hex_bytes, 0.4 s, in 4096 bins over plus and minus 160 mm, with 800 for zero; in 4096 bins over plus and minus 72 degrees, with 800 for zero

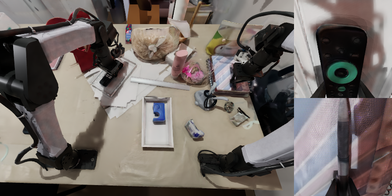R 406 496 288, 1 100 -1, 100 -1 -10, 15. L -188 521 354, -1 100 -2, 85 0 -53, 44. Camera 550, -1 92 38, 100 1 0

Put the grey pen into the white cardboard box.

84980E6928027FB802FFF80E7ED7E28077FB7FC579
